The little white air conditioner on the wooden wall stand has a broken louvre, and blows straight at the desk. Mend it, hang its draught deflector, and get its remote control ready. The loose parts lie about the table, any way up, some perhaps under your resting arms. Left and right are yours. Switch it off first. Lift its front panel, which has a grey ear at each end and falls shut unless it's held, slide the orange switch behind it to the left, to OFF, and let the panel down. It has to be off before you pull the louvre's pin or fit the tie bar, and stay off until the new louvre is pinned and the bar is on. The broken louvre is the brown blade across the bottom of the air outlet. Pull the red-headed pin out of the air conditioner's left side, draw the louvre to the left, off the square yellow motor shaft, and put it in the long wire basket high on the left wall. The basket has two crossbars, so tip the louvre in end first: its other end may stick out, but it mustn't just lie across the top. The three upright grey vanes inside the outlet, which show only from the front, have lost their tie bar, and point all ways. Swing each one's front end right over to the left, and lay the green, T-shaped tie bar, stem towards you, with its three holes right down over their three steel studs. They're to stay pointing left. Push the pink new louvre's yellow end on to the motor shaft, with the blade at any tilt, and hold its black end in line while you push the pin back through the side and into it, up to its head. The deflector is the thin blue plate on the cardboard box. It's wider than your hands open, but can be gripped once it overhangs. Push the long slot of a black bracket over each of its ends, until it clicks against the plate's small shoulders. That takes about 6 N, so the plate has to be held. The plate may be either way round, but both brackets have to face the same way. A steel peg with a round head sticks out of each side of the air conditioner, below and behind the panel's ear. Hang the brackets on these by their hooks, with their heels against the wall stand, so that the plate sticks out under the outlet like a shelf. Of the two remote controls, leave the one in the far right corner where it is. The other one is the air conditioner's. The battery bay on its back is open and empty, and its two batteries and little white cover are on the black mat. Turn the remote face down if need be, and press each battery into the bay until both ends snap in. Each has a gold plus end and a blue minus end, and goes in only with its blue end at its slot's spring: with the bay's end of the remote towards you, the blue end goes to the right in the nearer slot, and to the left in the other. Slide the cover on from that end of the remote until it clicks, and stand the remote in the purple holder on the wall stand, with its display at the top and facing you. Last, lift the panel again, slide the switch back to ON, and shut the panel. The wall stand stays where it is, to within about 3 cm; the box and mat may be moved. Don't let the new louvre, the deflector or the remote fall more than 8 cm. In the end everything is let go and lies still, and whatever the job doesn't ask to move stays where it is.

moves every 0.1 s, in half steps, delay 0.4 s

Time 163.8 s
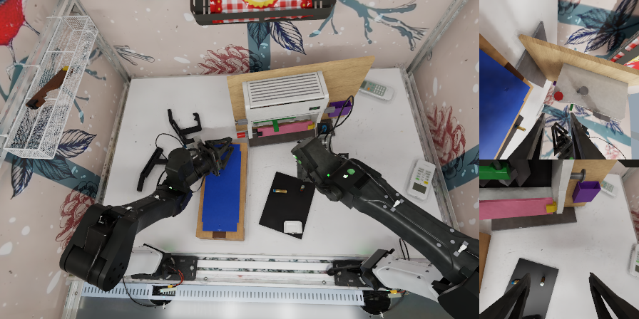C567 R547677319515580559599487492081 L479680337570521569495406534035

R559500484494504500500
R563504483492504500500
R580508480489508500500
R559502487494504500500
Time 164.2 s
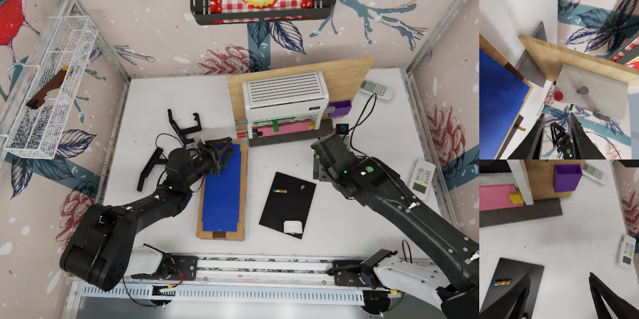C567 R559679316520583551598485486081 L479680337570521569495406534035

R556502484493502502500
R560504483493502504500
R577508480490506504500
R556504484494502503500
